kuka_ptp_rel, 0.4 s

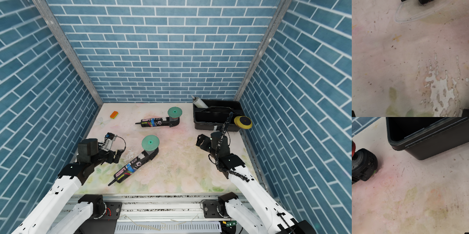R joints 16 56 35 -16 5 37, 308 -233 161, 79 13 -60, -19 -88 -44, 82. L joints -2 48 30 -25 6 16, 271 276 132, 72 -13 -68, -31 -94 -14, 93. Camera -55 -56 798, 64 -2 -77, -1 -100 1

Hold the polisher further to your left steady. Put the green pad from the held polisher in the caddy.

R: PTP_REL {A1 10.60, A2 -0.03, A3 2.64, A4 -3.74, A5 3.23, A6 12.66}
R: GRIP(80.7)
L: PTP_REL {A1 -2.42, A2 -2.61, A3 5.74, A4 -13.87, A5 1.68, A6 3.35}
